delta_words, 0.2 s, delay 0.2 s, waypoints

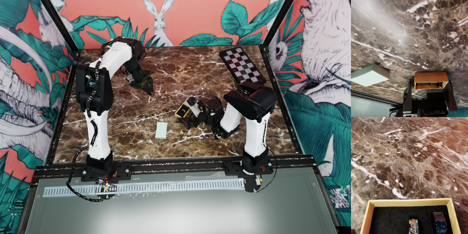R 57 824 464, -74 44 52, 58 0 82, 95. L -109 727 513, 41 88 -26, 57 -3 82, 16. Camera 844, 1 88 47, 100 -1 0

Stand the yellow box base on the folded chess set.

R down 1 tipaway 0 close 2 L near 1 tipaway 0 open 1
